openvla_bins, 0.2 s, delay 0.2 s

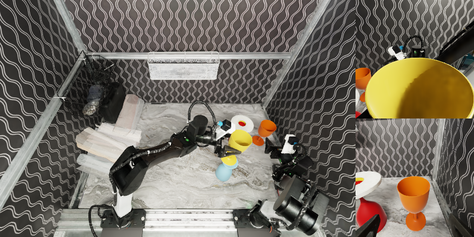R 504 112 845, 3 -72 70, 100 4 0, 95. L 246 104 687, 98 20 -10, -21 71 -67, 77. Camera 908, 0 -63 -78

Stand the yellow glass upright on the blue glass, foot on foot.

128 128 128 128 128 128 255 129 129 129 128 128 129 96
